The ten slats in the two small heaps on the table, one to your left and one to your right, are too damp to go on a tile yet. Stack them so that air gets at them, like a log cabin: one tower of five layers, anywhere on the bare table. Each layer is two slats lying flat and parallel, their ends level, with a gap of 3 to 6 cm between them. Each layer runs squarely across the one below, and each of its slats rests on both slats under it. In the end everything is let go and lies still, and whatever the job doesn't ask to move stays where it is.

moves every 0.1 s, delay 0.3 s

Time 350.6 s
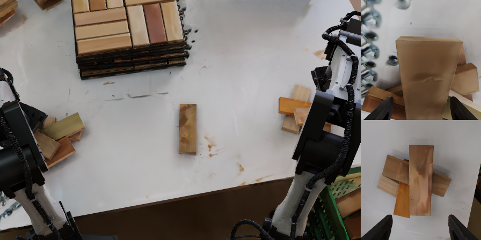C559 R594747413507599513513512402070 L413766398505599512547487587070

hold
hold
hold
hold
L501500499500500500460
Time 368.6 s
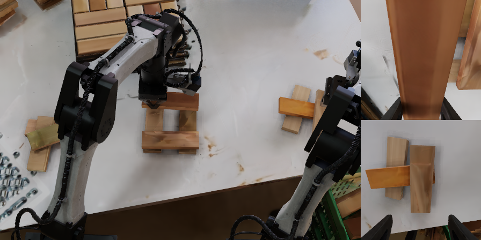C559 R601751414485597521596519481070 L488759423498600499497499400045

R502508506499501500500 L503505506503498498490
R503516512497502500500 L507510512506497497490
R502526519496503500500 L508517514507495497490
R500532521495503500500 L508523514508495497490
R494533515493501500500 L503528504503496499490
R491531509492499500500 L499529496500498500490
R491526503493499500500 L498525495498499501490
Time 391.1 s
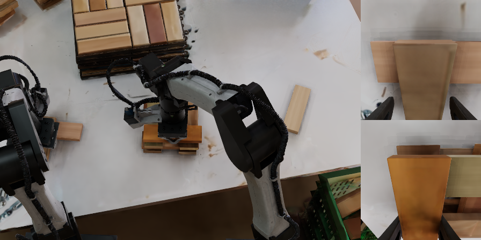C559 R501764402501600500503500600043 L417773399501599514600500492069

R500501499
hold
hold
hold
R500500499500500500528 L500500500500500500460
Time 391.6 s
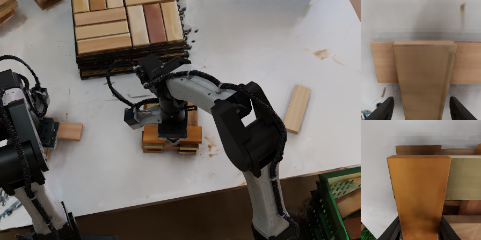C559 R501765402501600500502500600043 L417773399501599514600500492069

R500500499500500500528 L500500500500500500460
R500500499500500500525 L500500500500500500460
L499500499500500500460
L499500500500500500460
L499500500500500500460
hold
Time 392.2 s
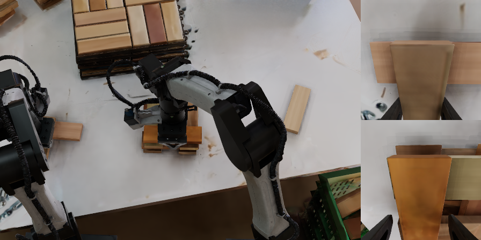C559 R501765402501600500502500600070 L417773399501599514600500492046

R500493500 L499489499
R500487500 L500478500
R500477501 L500460499
R500467500 L501445497
R508460503501506501500 L511438496499505500490
R518458504501512501500 L522439495498509500490
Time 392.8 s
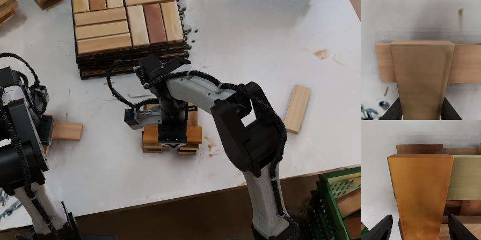C559 R502764401502600499502501600070 L416770401501599514600500492046

R541462508500527502500 L545454496495520500490
R557464514501539503500 L562468498492529500490
R571471518502550504500 L574482501492537501490
R577480516502555504500 L577490505492541502490
R577489513501558504500 L576501507492543504490
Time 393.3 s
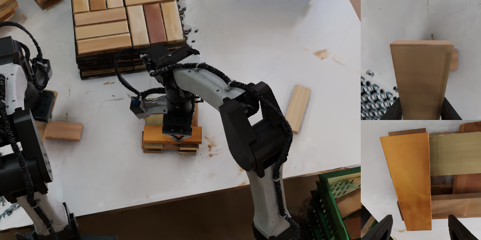C559 R510756406501600500521500598070 L427750406503599515597501475046

R574492515502559505500 L574506509492543505490
R572494519505559505500 L573507511494543506490
R570494523507559505500 L571506514495544507490
R569495526509559504500 L569507515497544508490
R569497528509559503500 L567508514497544509490
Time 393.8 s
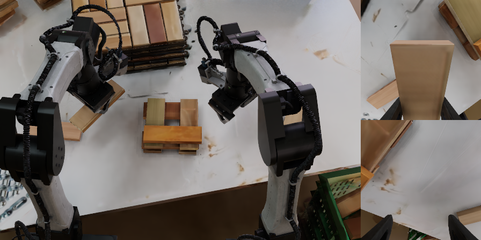C559 R545755413501600499581500558070 L462748413508600505568499426046

R564499529509555502500 L559508511497542509490
R561500532508552502500 L552507510498539509490
R546499527507540501500 L533505504498531509490
R534496523507531500500 L519504500497523509490
R517494517506519500500 L501502495497514508490
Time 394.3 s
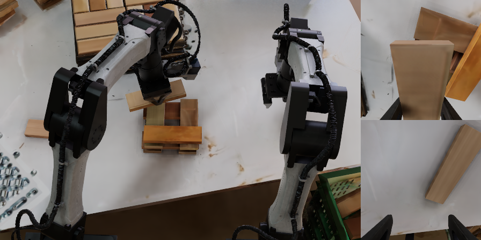C559 R574757420501600504599499490070 L495751422506600502519501402046

R509493514505511500500 L492502495497508508490
R505493512504506500500 L487502493497505507490
R504494511504504499500 L489502494497504506490
R504494510504504499500 L490502495498503505490
R504494510504503499500 L490502496498502505490
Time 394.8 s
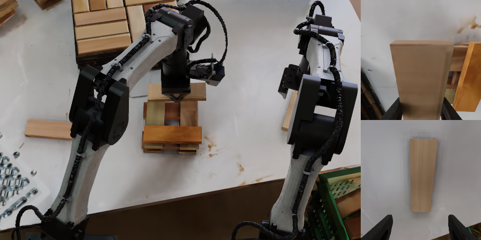C559 R581757423502600507594500467070 L502752424503600501501501400046

R504494509503503500500 L492502497498502505490
R503496506 L494502497499501504490
R502499502 L496502499
L498500499
hold
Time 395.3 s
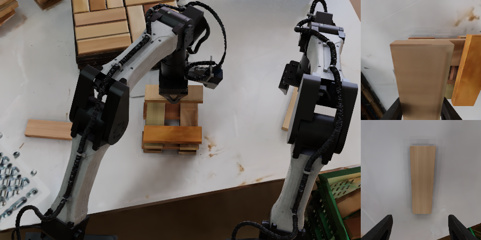C559 R582755425503600509593501464070 L501752423499600500498500400046

hold
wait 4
R500509506501499500500 L504505506502499497490
R502516513 L508511514505499495490
R503527516 L510516517507499493490
R503532518500499501500 L511519520509498492490
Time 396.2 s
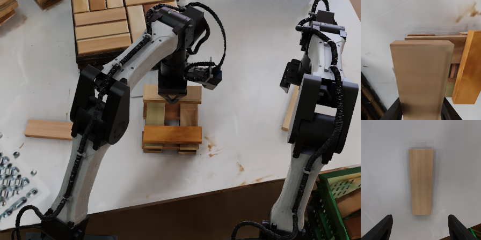C559 R582756426503600509593501463070 L500753423498600500498500400046

R502531512499499501500 L507519511506498494490
R501529505497499502500 L503516504503498496490
R500523502497499502500 L501509502502499496490
R499519499496499502500 L502505503501499496490
R498514499497499502500 L503500504502498496490
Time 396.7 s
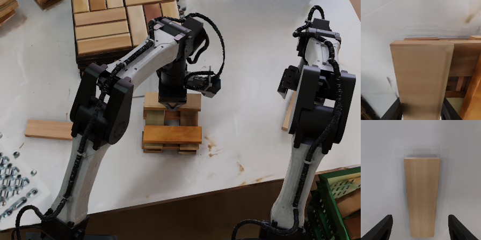C559 R583769429502600505593500463070 L500763422497600499498499400046

R498509500 L501501502501498497490
R498503502 L501501502501498497490
R499500502 L501501503501499497490
L501501503501499497490
L501501502501498497490
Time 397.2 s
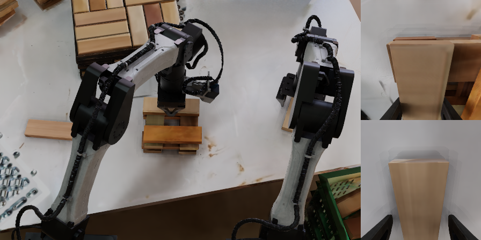C559 R584775428501600500593500463070 L499765421497600498498498400046

L501501502501498497490
R498500500 L501501503501498497490
R498500500 L502500503501499497490
L501500502
L501500502
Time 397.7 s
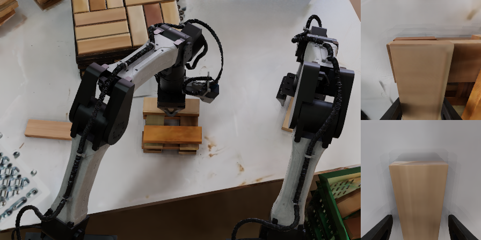C559 R584775428500600501593500463070 L499765421498600499498499400046

L502500502
L502500502
L502500502
L501500502
R500500500499500500465 L502498502500499499514
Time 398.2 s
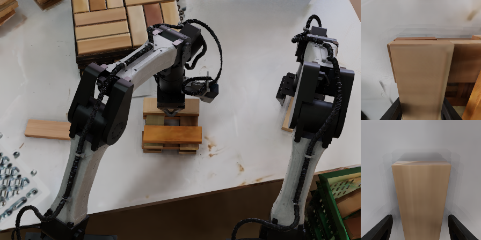C559 R583775428500600501593501463070 L499765421499600499498499400046

R500500500499500500465 L501497502500499499512
R500500500499500500460 L501497502500499499524
R500500500499500500460 L501497502500500500513
R500500500499500500460 L501497501500500500507
R500500500499500500460 L502497501
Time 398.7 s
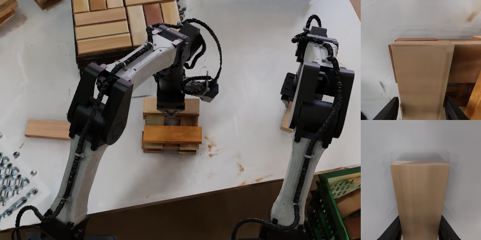C559 R583775428500600501593501464043 L499765422500600499499499400063

L501497501
L501497501
R499487498 L501491501
R499473498 L501486500
R499451498 L499479498
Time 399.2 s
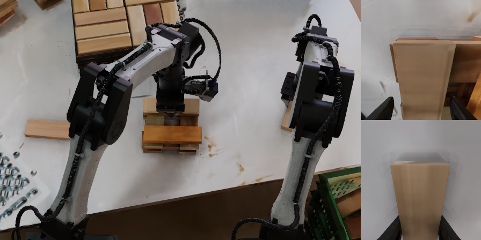C559 R583775429500600501593501464043 L499765422501600499499499400069

R499434497 L497475495
R489426492500499500490 L486473491498500503500
R478422486500497500490 L474473488498501503500
R455433477499494500490 L449477482500502504500
R435443475500492500490 L429475480503503503500
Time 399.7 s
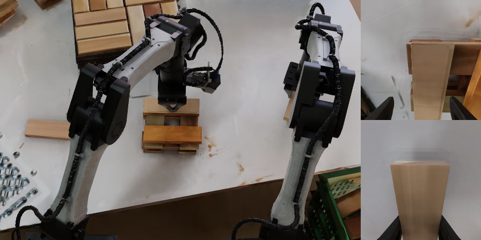C559 R584763431499600501593501464043 L501757424502600502499502400069

R420462472500490500490 L415479479505504503500
R418478470500491499490 L414486487509506502500
R421491468499493499490 L415497490510508503500
R424496472500494499490 L415503490510510504500
R425496476502494500490 L416505491511511504500
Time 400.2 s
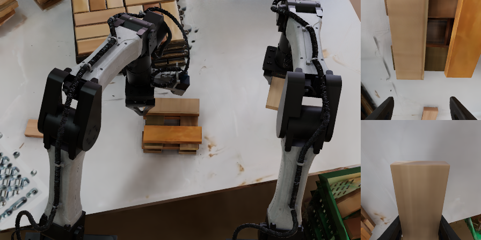C559 R560747426499600500598501478043 L474751416500600499503499400069

R425495479504495500490 L416506492512511505500
R429494483506496501490 L420505492511512505500
R433495485507496501490 L425505493510512505500
R450496489506498501490 L443503496509512505500
R463496494505500501490 L459502496507512504500
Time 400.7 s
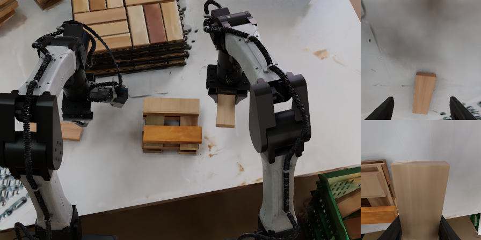C559 R528750415501600495600499495043 L439755409500600506502506400069

R481496500504503501490 L481500499506511503500
R491496504504504501490 L493498500505509503500
R496497505504504501490 L500497500504506502500
R497497504504503501490 L501497499503504501500
R497497505504503501490 L501497499502503501500
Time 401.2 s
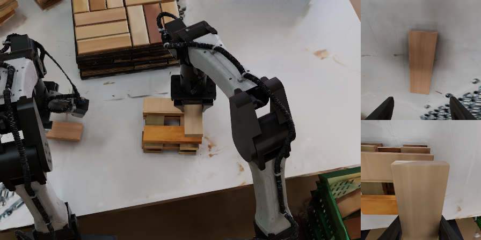C559 R513749411501600497600499500043 L423757408497599511495511401069

R497497504503502501490 L501497499502503501500
R499497504503502500490 L501497499502502501500
R499497503 L501499499
R500497502
R500497501
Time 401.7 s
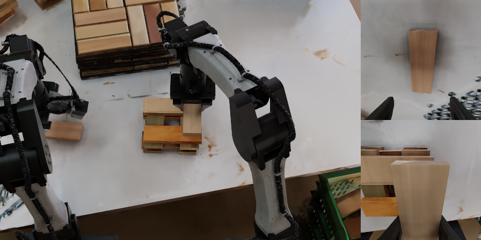C559 R513750412500600498600500498043 L423756408497599513492513401069

R500497500
R501497500
R500497500
R500497500
R500498499
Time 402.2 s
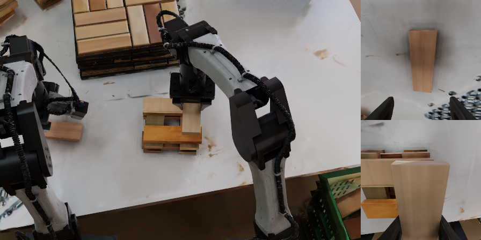C559 R513750412500600499600500496043 L423756408496599514491514401069

R500498499
R500498500
R500498500
R500498500
R500498500
R500498500
R500498500
R500498500
R500498500
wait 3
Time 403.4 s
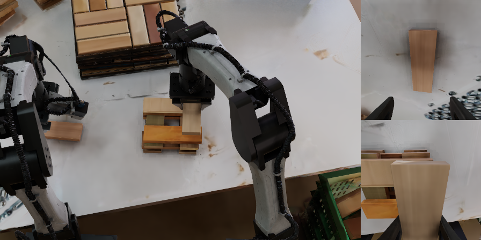C559 R513749412501600500600499497043 L423756408496599514491514401069

hold
R495505506502499502490 L498508507
R490510512505498503490 L496515514
R487517514507498504490 L496527518
R486524512506497504490 L495535520498500500500
R494529501501497501490 L497536512495500500500
R500529494497498499490 L500537503492500499500
R503526492495499498490 L501531498491500499500
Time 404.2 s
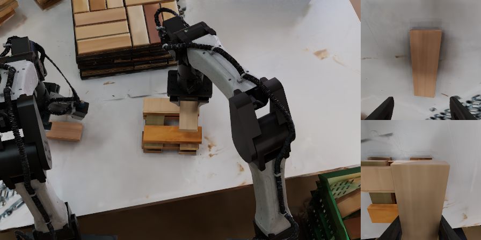C559 R510751415498600506600503498043 L422762411497599512491512401069

R504525491494499498490 L501527496492500499500
R503522492495499498490 L501521496493500499500
R504522492495499498490 L501516497495500500500
R503519493495499498490 L501511497496501500500
R502517495496499498490 L501508498
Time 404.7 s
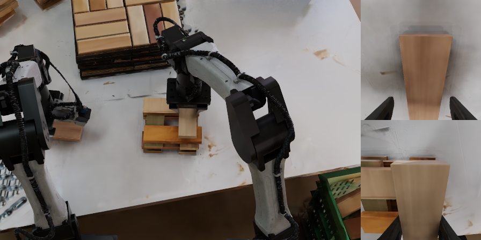C559 R510756414498600504600502498043 L422773410499600503491503400069

R501516496496499498490 L501507498
R501516496496499498490 L501507498
R501516495496499498490 L501507498
R501516496496499498490 L501505498
R502515496496499498490
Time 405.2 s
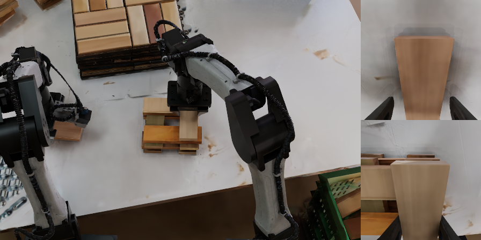C559 R511757413499600504600501498043 L422775410500600502491502400069

R502514496496499499490
R501510497497499499490
R501504498
hold
hold
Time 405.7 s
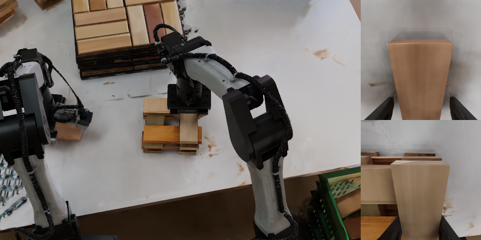C559 R511761412500600501600500499043 L422776410500600500491500400069

R500501500499500500528 L500499500500500500460
R500501500500500500528 L500499501500500500460
R500501500500500500525 L500499501500500500460
L500499500500500500460
L500499501500500500460
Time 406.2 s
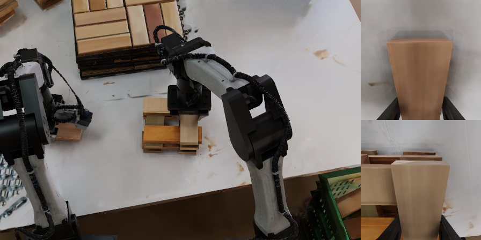C559 R511761412501600500600499500069 L422776410499600500491500400046

L500499501500500500460
hold
R500489500 L500486501
R500479500 L500472500
R500462500 L500450500
R500446499 L500432498
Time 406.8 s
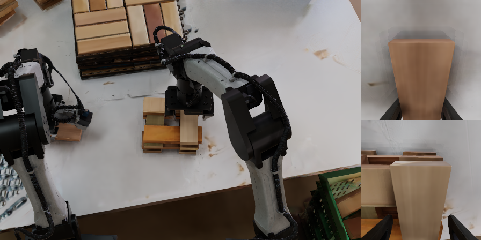C559 R511761412501600500600499500069 L422776410499600500491500400046

R513440499500501500500 L513422495501491500490
R528441495500502499500 L526420491500482500490
R553452495500504499525 L552438486498464499490
R574457499503506499525 L569455484496448498490
R586467503506506500513 L580476483496435498490
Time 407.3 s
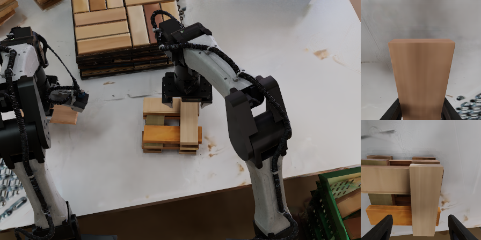C559 R511749415499600502600501500069 L424755414498600503495503400046

R588481502506504499500 L580487486498426498490
R584493504506502498500 L579493491500420499490
R580498511509501498500 L581497496502416500490
R577499515511501498500 L584500500502415500490
R575496517513501498500 L587506502501414499490
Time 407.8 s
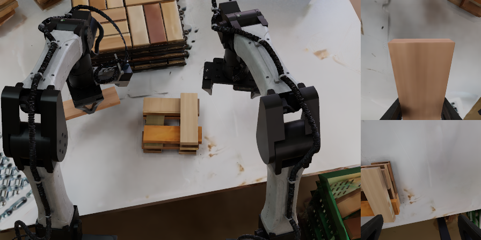C559 R543742416500600504599501488094 L455747411498600497550499414046

R559491516512499498500 L574508501500424499490
R544489514511498498500 L560506501500433499490
R522488510509497499500 L536501501501451499490
R509489508507497499500 L514497501501468499490
R502489506506498500500 L500496502501481499490
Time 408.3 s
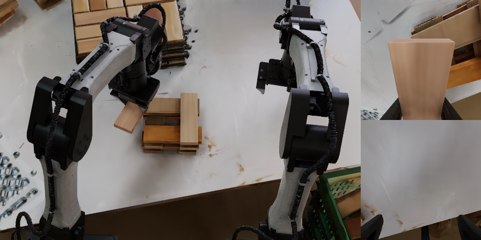C559 R572746420502600510598500481094 L485749411498600498596501471046

R501489505505499500500 L497495503501488499490
R501489504505499500500 L498496503501493499490
R501489504505500500500 L498495503501495498490
R500490503505500500500 L498496502500497498490
R500490502504500500500 L498497502
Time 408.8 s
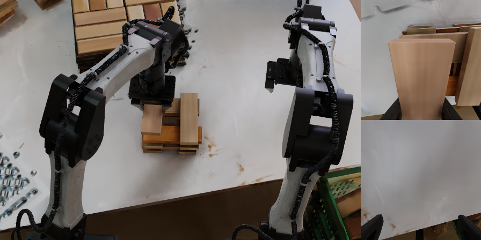C559 R573745421502599512599499484094 L489750411498600498600502495046

R500492501 L498497501
R500496500 L500498500
L501498499
L501498499
hold
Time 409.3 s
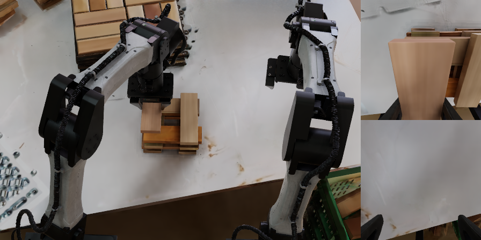C559 R573743422503599516599500485094 L488749412499600499600501499046

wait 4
L504504507504500499490
L508509514507500497490
L509516516508500496490
L510522516509500496490
L504527505504500499490
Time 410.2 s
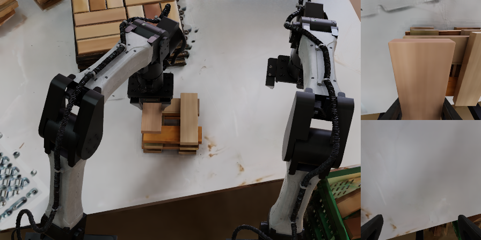C559 R573743422503599516599500485094 L489749412500600499600500499046

L500527498500500501490
L498523495499500502490
L498521495498500502490
L498519495
L499517496499500502490
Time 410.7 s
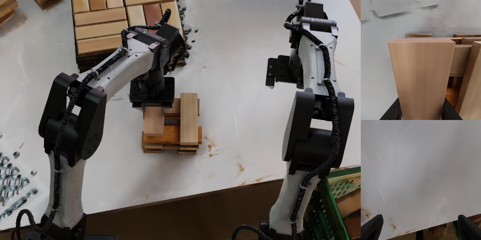C559 R573743422503599516599500485094 L489756413501600501600499499046

L499516497
L500513499
L501512499
L501512499
L500512499
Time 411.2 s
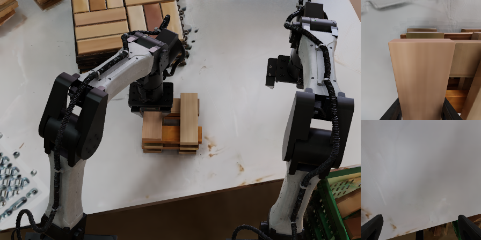C559 R573743422503599516599500485094 L488758411500600499600500499046

L501512499
L501510500
L501507501
L500505501
L499505500
L499504499
L499502499
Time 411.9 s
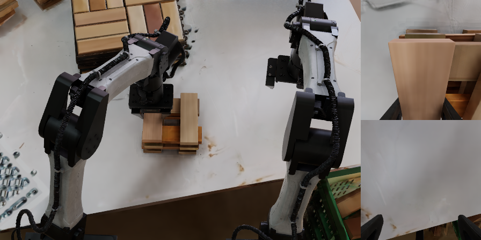C559 R573743422503599516599500485094 L488760412500600500600500499046

hold
hold
L499500499500500501525
L499500499500500501525
L500500499500500500522
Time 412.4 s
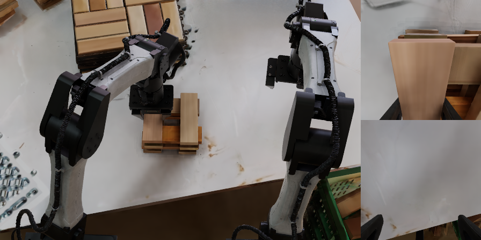C559 R573743422503599516599500485094 L488761411500600499600500500046

hold
hold
hold
L501483500
L500467500
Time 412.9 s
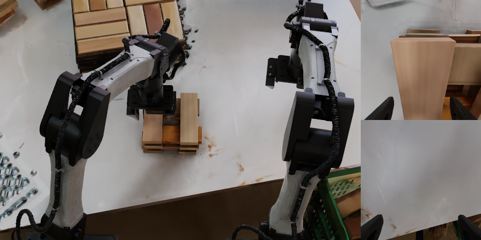C559 R573743422503599516599500485094 L488761411499600499600501500069

L500446500
L500430500
L501435493
L502446486497501501500
L504468479495501503524
L507481479495500502524
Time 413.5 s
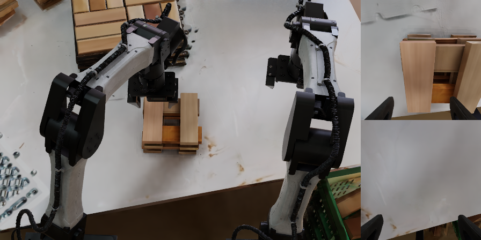C559 R573743422503599516599500485094 L490745415502600503600498500069

L506491482496499502513
L506493486497499501500
L503493492
L501493494
L499493496
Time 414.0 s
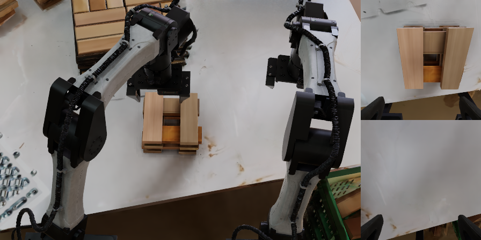C559 R573743422503599516599500485094 L494739410500600500600500498093

L499493497
L499493497
L499493497
L499494498
L500495499
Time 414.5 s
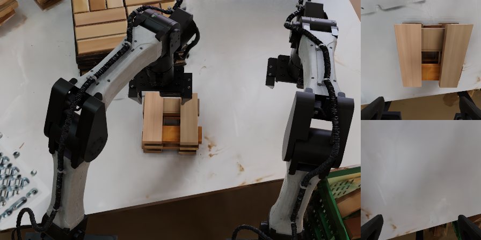C559 R573743422503599516599500485094 L494739409499600499600501499093

L500497499
L501498499
L501499500
hold
hold
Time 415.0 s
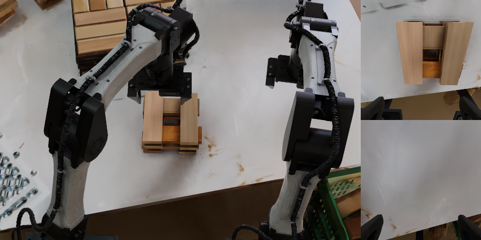C559 R573743422503599516599500485094 L494737408499600499600501499093

hold
hold
hold
hold
hold
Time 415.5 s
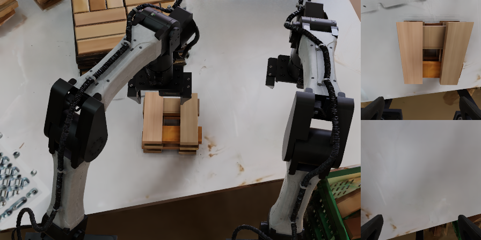C559 R573743422503599516599500485094 L494737408499600499600501499093

hold
hold
hold
hold
